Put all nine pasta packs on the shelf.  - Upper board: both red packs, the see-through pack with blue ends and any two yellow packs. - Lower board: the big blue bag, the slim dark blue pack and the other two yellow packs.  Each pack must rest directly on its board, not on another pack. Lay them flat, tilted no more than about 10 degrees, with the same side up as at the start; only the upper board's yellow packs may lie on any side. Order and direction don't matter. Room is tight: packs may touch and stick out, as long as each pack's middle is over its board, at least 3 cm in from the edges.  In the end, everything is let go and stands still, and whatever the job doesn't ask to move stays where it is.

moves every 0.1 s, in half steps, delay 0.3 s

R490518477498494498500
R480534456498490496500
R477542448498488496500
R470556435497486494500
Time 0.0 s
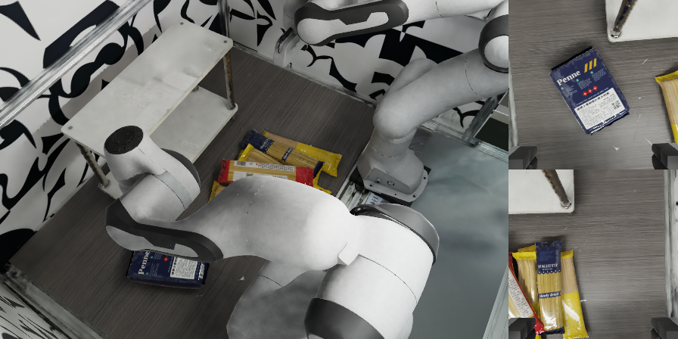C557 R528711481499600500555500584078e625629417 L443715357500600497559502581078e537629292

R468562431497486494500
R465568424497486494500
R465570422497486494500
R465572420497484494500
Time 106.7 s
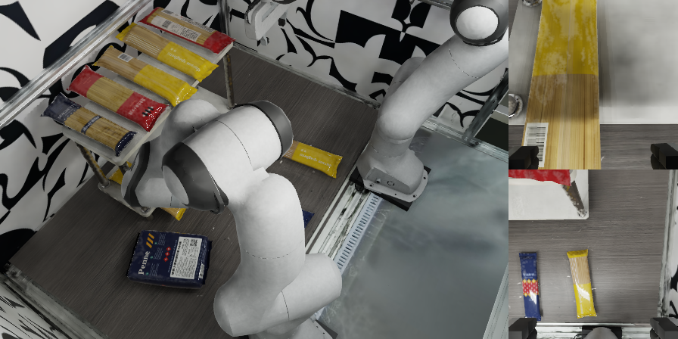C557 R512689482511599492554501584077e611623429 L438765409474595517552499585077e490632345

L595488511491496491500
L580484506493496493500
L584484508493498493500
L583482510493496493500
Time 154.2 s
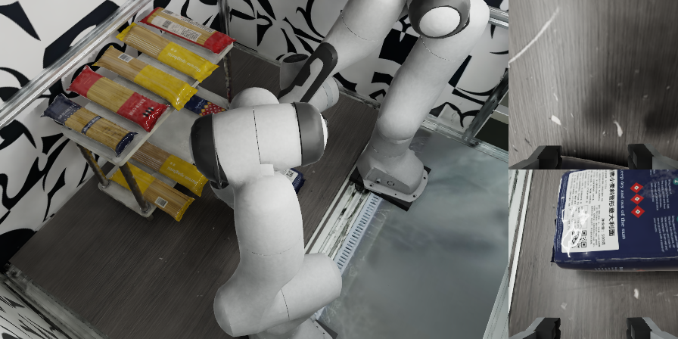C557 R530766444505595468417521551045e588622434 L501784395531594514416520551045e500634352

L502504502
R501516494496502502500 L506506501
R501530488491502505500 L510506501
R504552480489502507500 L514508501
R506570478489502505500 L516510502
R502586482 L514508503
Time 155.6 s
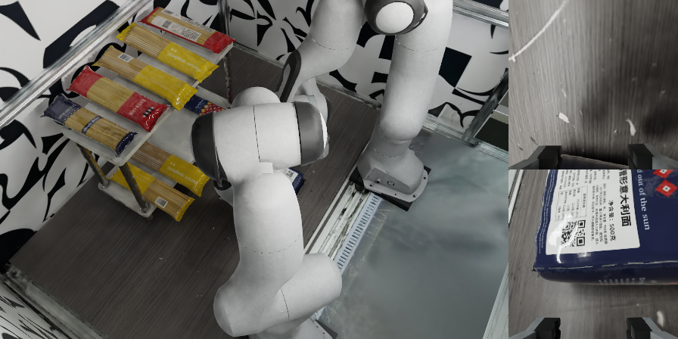C557 R531780438499592461417521551045e567628442 L504785395533593514417522551045e501635353

R481518484 L510506519
R483514484 L510506521497498506500
R485514487 L510504519497498506500
R485514485 L510504519495498506500
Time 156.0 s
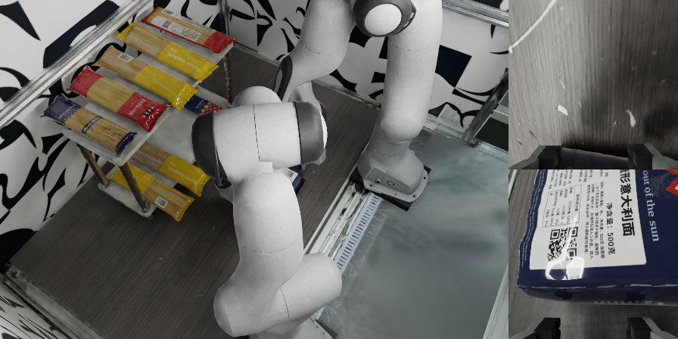C557 R529783435500592461417522551045e562630443 L505785397533593515417522552045e501635354

R485514485 L510504519495498506500
R487514489 L507504515495498506500
R487512489 L505504515498498504500
R487512489 L505504513
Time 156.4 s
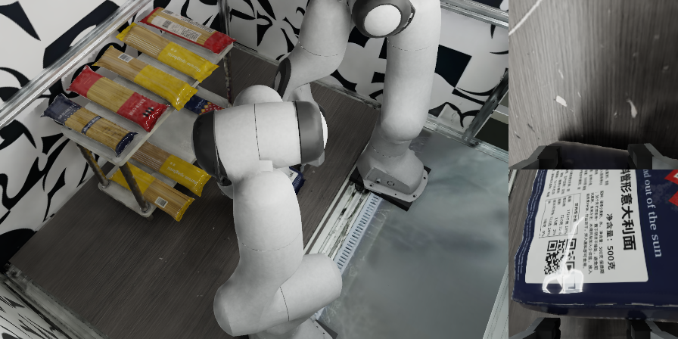C557 R528783434499592461416521551045e561631442 L506785399533593515417521552045e501635355

R487512489 L505504513
R487512489 L505504513
R487512489 L505504513
R489512487 L505502513
R491510487 L505502513
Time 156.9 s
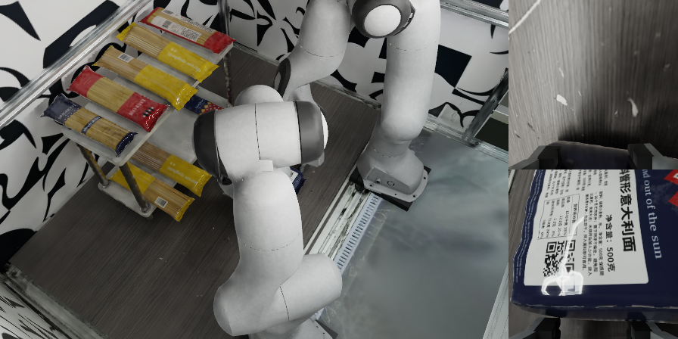C557 R528783434499592461416521551045e561631442 L506785399533593514417521552045e501635355

R493506487 L503500512
R493502487 L503500512
R493498487 L503498512
R493496489 L503498512
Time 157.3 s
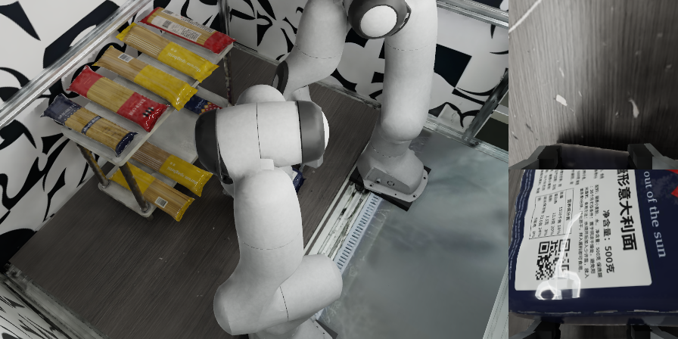C557 R527785434500593463417520551045e559632443 L506786399531594513416521551045e502636356

R493496489 L503498512
R493496489 L503498510
R493496491 L503498510
R493496491 L503498510
R493496491 L503498510
R493496491 L503498510
R493496491 L503498510
R493496491 L503498510
R493492489 L503494512
R493488489 L503490512
R493470489 L503472512
R493452489 L505454513
R489424491 L503426514
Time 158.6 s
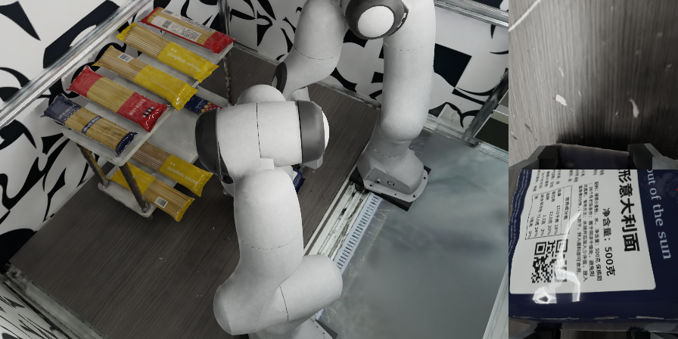C557 R527786434501593463417521551045e558632443 L506786399531594513416520551045e502636356

R487398491 L501400514
R474374501495498506500 L486374523506500497500
R463360509495498506500 L475358528507500495500
R456374514495498506500 L469372533507500495500
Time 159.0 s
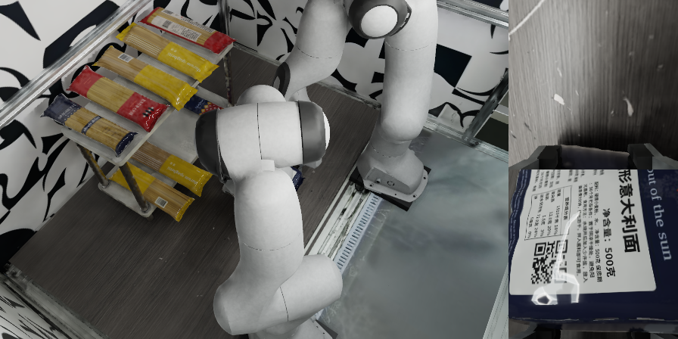C557 R526783434502593464417522552045e561631442 L505784400529595511416520550045e502634353

R459396512496498504500 L469394529507500493500
R465422509 L477418526507500493500
R472442503 L482438520505500492500
R478456500 L488450517503502492500
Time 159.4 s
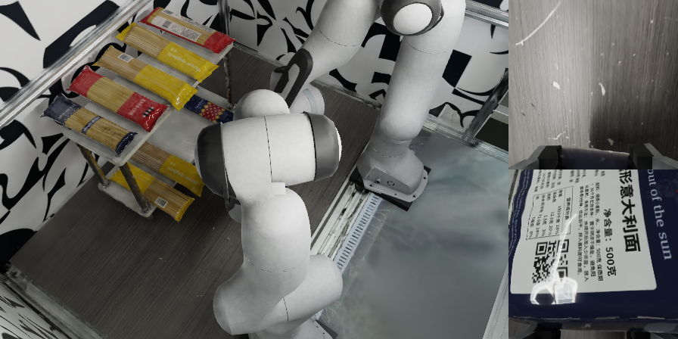C557 R520770438500593464417520552045e575625438 L499772404528595511416519550045e504628342

R480466502 L488460517503502492500
R482472502 L490468517503502492500
R482476504 L490472517503502494500
R483480504 L488474517503502494500
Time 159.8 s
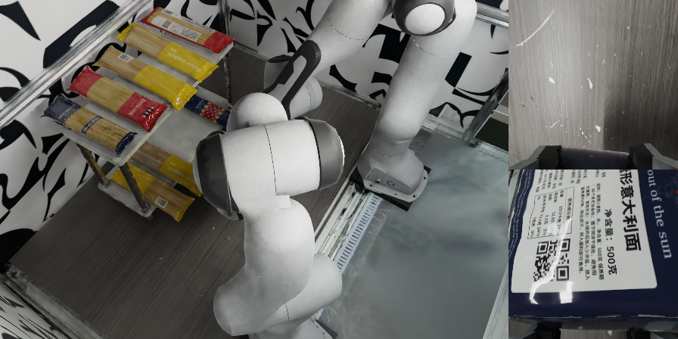C557 R516765440500593464417520552045e580623437 L495766406528595512416519550045e504626336

R481484506 L488478517503502494500
R483486504 L489480515503502492500
R488488503 L493482513501500492500
R492488501 L497482512501502492500
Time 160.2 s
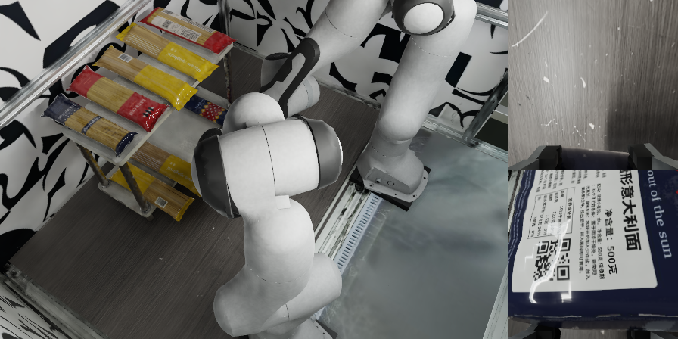C557 R514764441499593464417519552045e580624437 L493765407528595513416518550045e504626336

R496486500 L501482510501502492500
R498486498 L503482510501502494500
R500486498 L503482510503502494500
R500484498 L503482508503502494500
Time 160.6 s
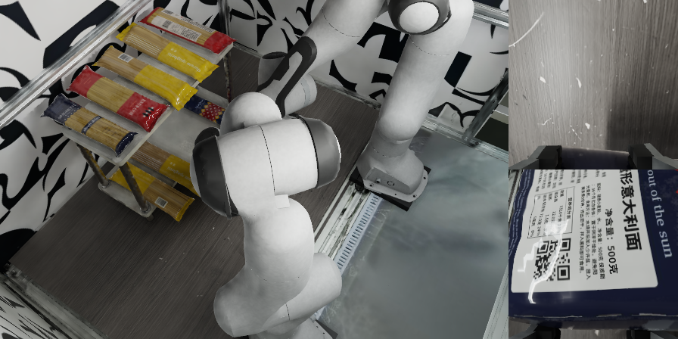C557 R512764442499593464417520551045e579624438 L491765407528595513415518550045e503626336

R500484498 L503482508503502494500
R500484498 L503482508503502494500
R500484498 L503482508503502494500
R500484498 L503482508503502494500
R500484498 L503482508503502494500
R500484498 L503482508503502494500
R500484498 L503482508503502494500
R483480504498500500500 L492478521
R467476509500500502500 L479474534504502498500
R441476525505500507500 L453474550506502505500
R422478537509498509500 L436476560507502509500
R431484532509498509500 L444480555507502507500
R426490533513498511500 L438486556509502513500
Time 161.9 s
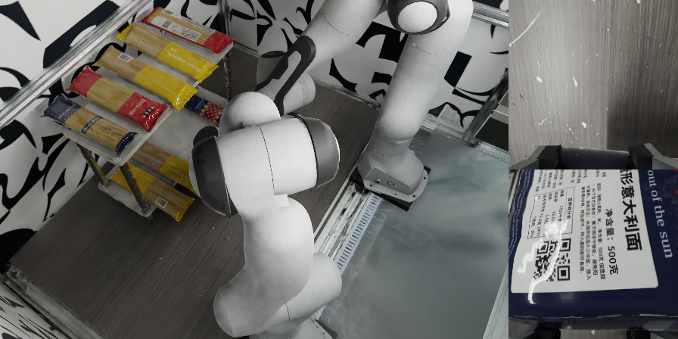C557 R510763443498593464416519552045e578624439 L489764409527595513415517551045e503626337

R422494537517498514500 L434492560510502519500
R428494533517498514500 L440492557510502519500
R422494539520498518500 L434492560514502523500
R416494540522498520500 L430492564515502528500
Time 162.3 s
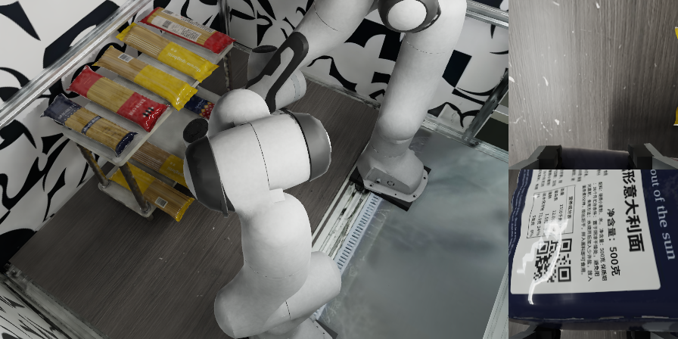C557 R500762449493595470416511552045e574625441 L479763415522596516415511551045e500627339

R428492533520498518500 L441492555514502523500
R425494533522500520500 L436494556514502525500
R420494537526500523500 L432496558515500530500
R431494528522500518500 L445494551512500525500
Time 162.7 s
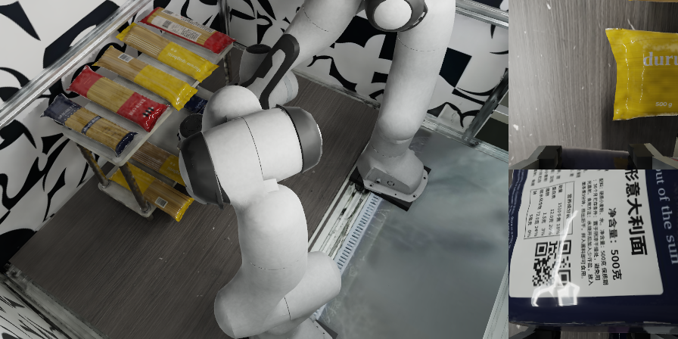C557 R490762456484597480415497553045e569627444 L469763421509597522414497552045e498630344

R427496531522500520500 L441498553511500527500
R422498535524500520500 L436498556513500527500
R425496533522500520500 L440498557513502527500
R431498530518500518500 L445502551512502523500
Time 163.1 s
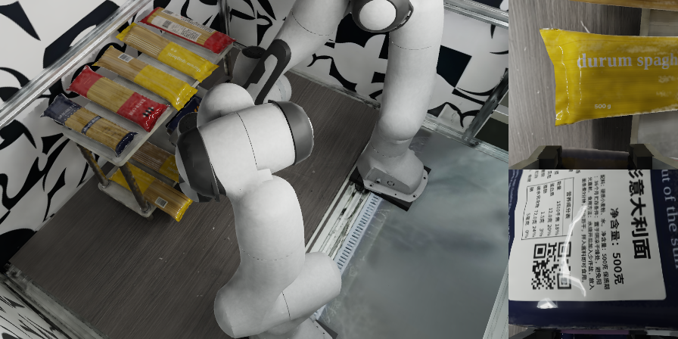C557 R480763462474596491417483552045e563630446 L459764427496596527416482551045e495633349

R442502521513498513500 L458504544508502517500
R450502515509498509500 L466506539507502511500
R465504511507498507500 L477508528503502506500
R477504506506498505500 L484508519504502504500
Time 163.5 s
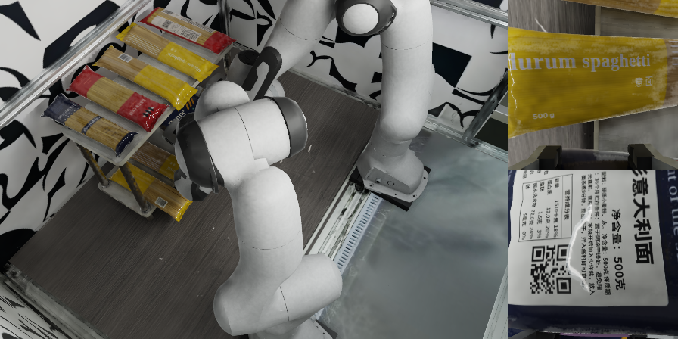C557 R471765467466594501419470551045e556634448 L450765433484593532418469549045e494637355

R486500503 L489504509
R492496503 L490502503
R494494503 L492498501
R495494506 L492498499
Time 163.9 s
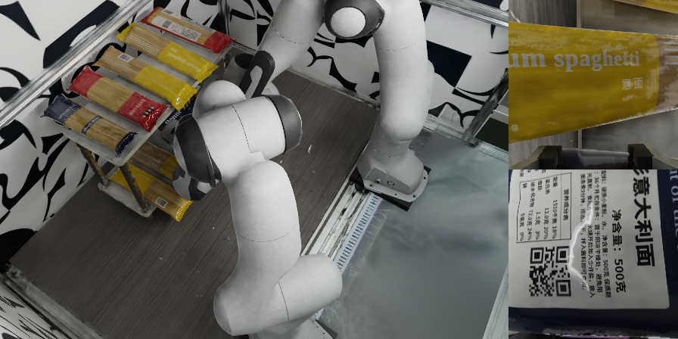C557 R468768470464593504420467551045e551638450 L446768435481592533419466548045e492640359

R499492508 L492494497
R501490510 L492492495502506502500
R504488517 L491490491500506502500
R506486521 L489488489500506502500
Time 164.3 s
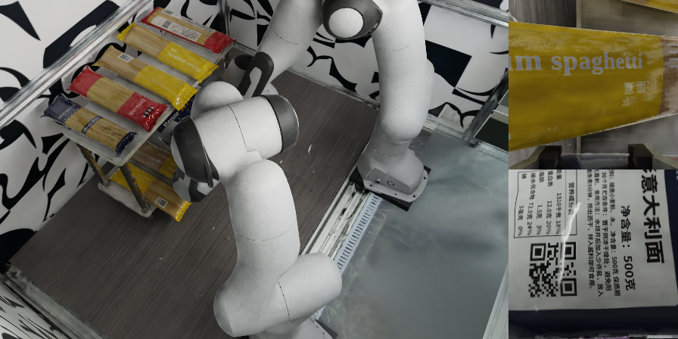C557 R467769470464593504420467551045e551638451 L446769435480592534419466547045e491641359

R510482525 L488484483500506502500
R513478529 L484480478500506502500
R515472534 L481476472500506502500
R518468538 L479472468500506502500
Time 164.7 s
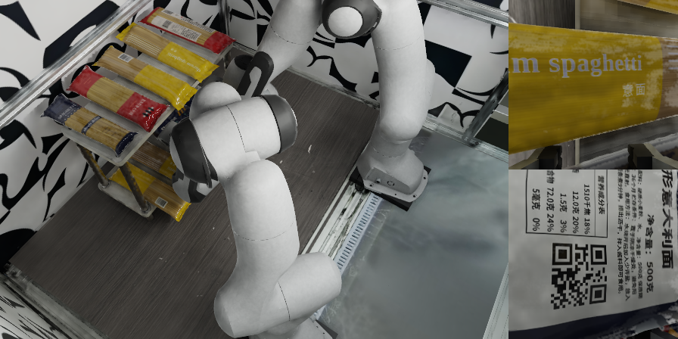C557 R467769470464593503420467551045e551638451 L445769435480592534419465547045e490641359

R519470536 L481472468
R521472532 L485474470
R521476528 L489478469
R522478524 L489484467
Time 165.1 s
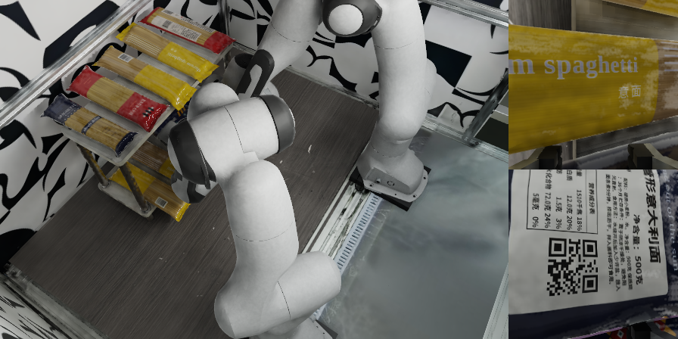C557 R467768471463593503421467551045e551638452 L444769435480592535419465547045e490641359

R522478524 L489488465
R522478524 L491488465
R522480522 L491488465
R521486514 L497490472
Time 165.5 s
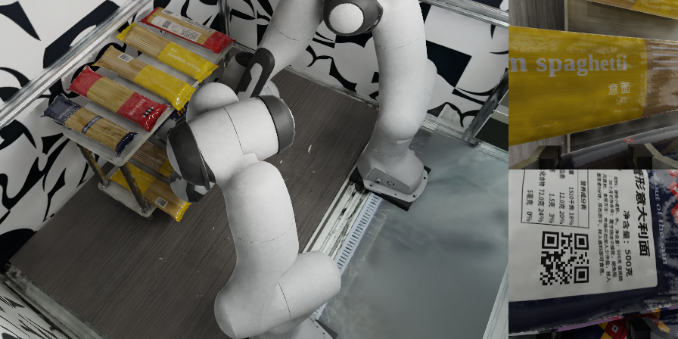C557 R467767472463593503421466551045e552638453 L444767436480591536419464547045e489640358

R516492504 L502494480
R508498497 L505498490
R502502496 L506502499
R498504498 L504504504
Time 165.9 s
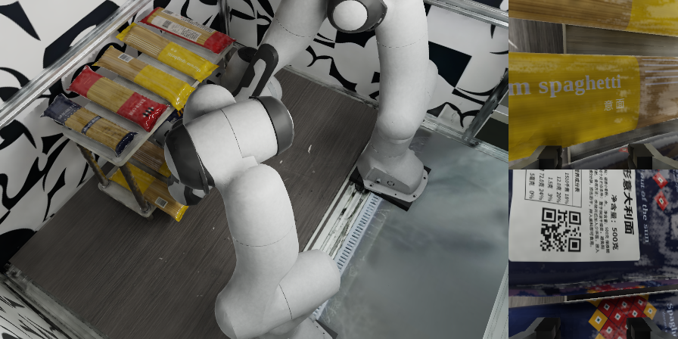C557 R469765475462592505421465550045e554636453 L442765432480591535420464548045e489638356

R496504498 L501504506
R496504500 L497504506
R496504500 L497502506
R496504500 L497502506
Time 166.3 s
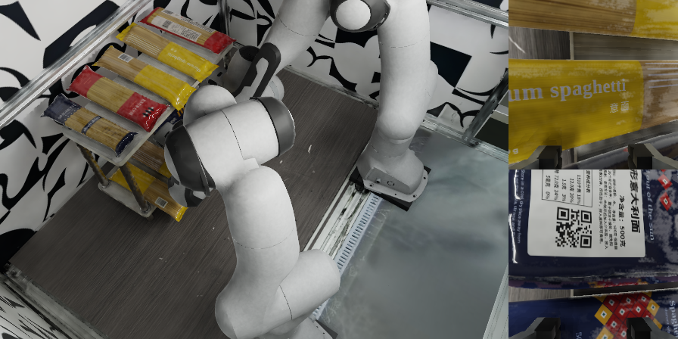C557 R470764475463593504420466549045e555636453 L443765431480592535420464549045e489638354

R496504500 L495502506
R496504500 L495502506
R496504500 L495502506
R496504500 L497502506
R496504502 L498504504
R496504502 L498504502
R496502502 L498504500
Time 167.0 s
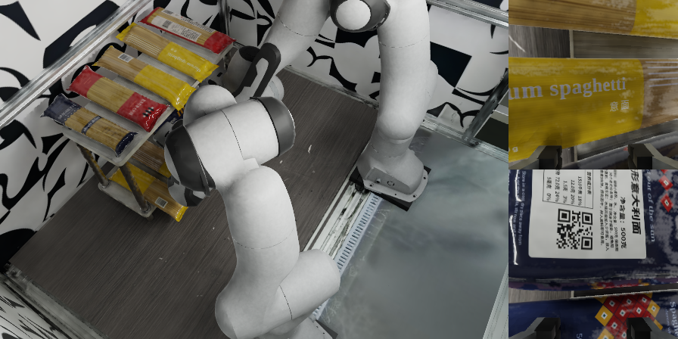C557 R470764475463593504420466549045e555636453 L443765431481592535420465549045e489638354

R496502504 L498506500
R496500504 L498504500
L498504500
hold
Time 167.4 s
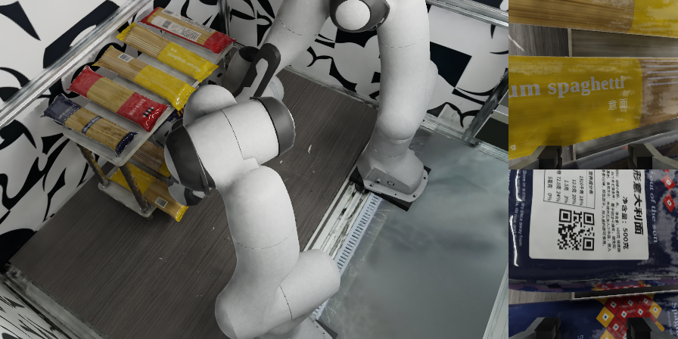C557 R470765474463593504420466549045e555636453 L443765431481592535420465549045e489638354

hold
hold
hold
hold
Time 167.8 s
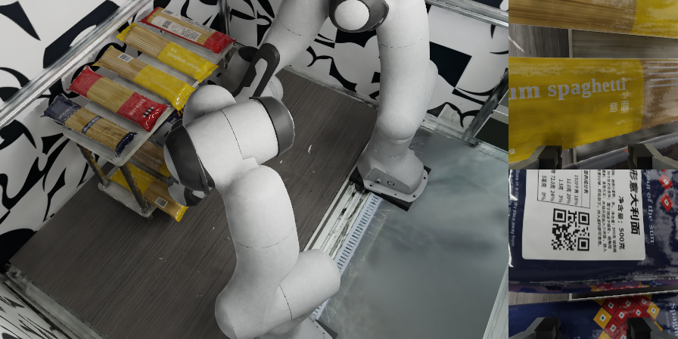C557 R469765475463593504420466549045e555636453 L443766431481592534420465549045e489638355

hold
R513486491 L513486493
R525474486 L524474484
R553456471495500493500 L549454469497500494500
R578438457491500487500 L573438449491500485500
R598426447486500479500 L589426434488498477500
R604420446484502476500 L594420425487498473500
R603424450484504474500 L590426424487498473500
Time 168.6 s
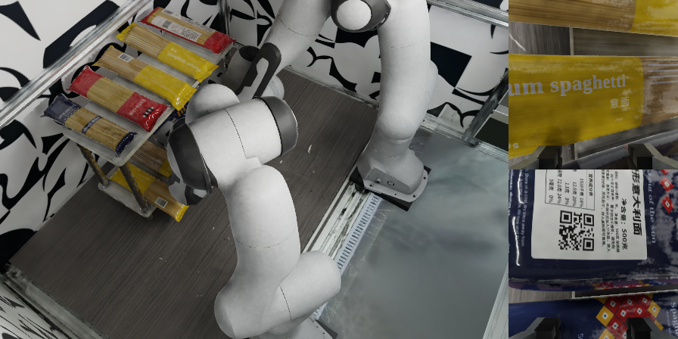C557 R471764474464593503419467549045e557634452 L444764431481592533420466550045e491637354

R586440464490504481500 L569442432490500479500
R577452471492504483500 L558454437492500483500
R569464474494504483500 L552464443491500485500
R564470478494504483500 L549468448491500485500
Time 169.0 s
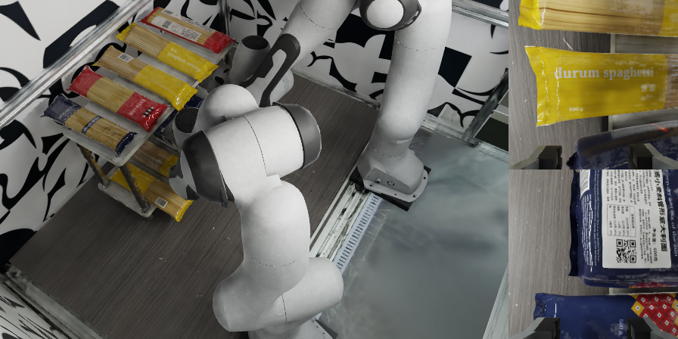C557 R481755467474597495416480550045e569627445 L455756425492596527417479551045e498629343

R556472479495504485500 L544470456493500487500
R550474483495504489500 L540472462495500489500
R546478486497504490500 L534476463495500491500
R543480488497504492500 L532478465497500494500
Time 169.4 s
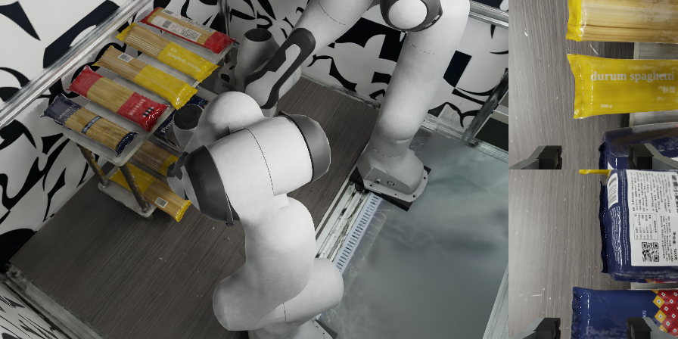C557 R488751464481598491415488551045e578624441 L461752420499597523415487552045e500626335

R541482488497504492500 L529480467497500494500
R539482488499504492500 L529480469497502494500
R537482490499504492500 L527480470497502494500
R533486491499504494500 L523482474
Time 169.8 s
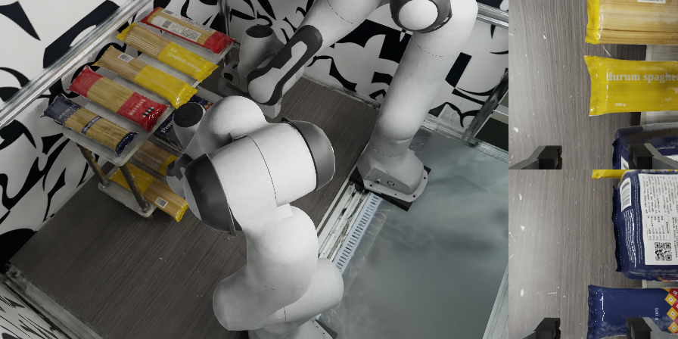C557 R492749462485598489414493551045e582623439 L464750417503598520415492551045e501625330

R529488495500504496500 L518486476
R524490496 L516488477
R522492496 L514490479
R522492496 L514490481
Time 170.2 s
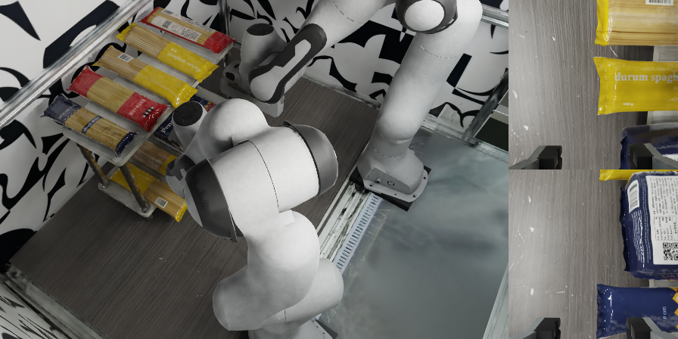C557 R494747461487598487414495551045e584623438 L466748416505598519415495552045e502624328

R520492496 L514490481
R518492496 L512490483
R514494497 L509492489
R508496499 L507494493
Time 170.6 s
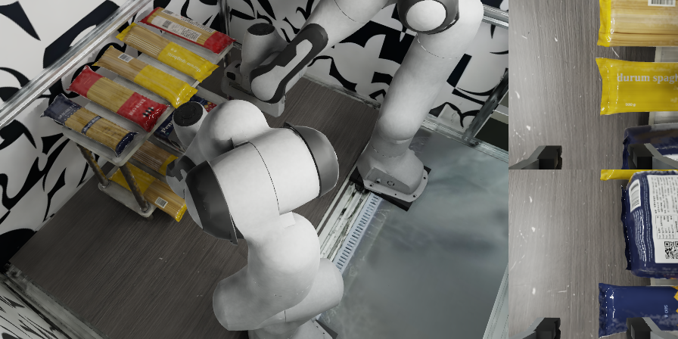C557 R495747461488598487414496551045e585623437 L466748415506598519415495552045e502624327

L502498498
hold
R496502500 L498504504
R496504500 L498504504
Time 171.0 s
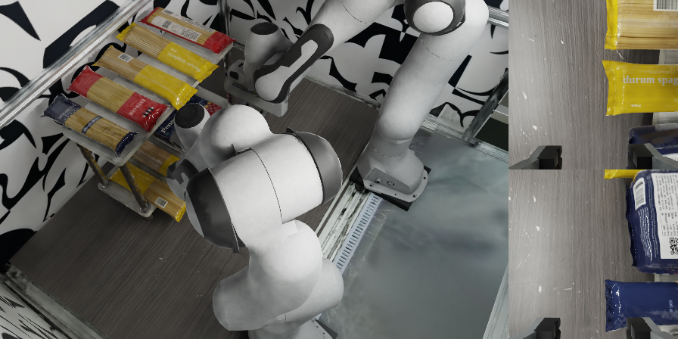C557 R497746461488599488415496553045e588622436 L468747413506598519415495552045e503623324

R496504500 L498504504
R496504500 L498504504
R496504500 L498504504
R496504500 L498504504
R496504500 L498504504
R496504500 L498504504
R496502502500500498534 L498504504500500500533
R496502502500500500534 L498504504500500500533
R494500501500500500521 L498502504500500500521
R496500502 L497500506
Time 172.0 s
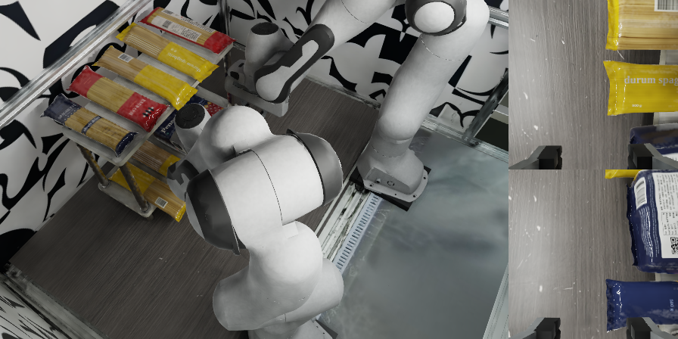C557 R498746461488599488415496552051e588622436 L468747413506598519415495552051e503623324

R496498502 L497500506
L498498504
hold
hold
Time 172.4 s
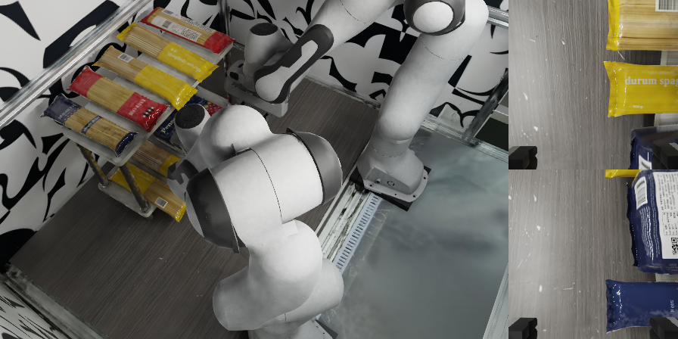C557 R497746461489599488415496552076e587622436 L468747413506598518415496552078e503623324

hold
hold
hold
hold
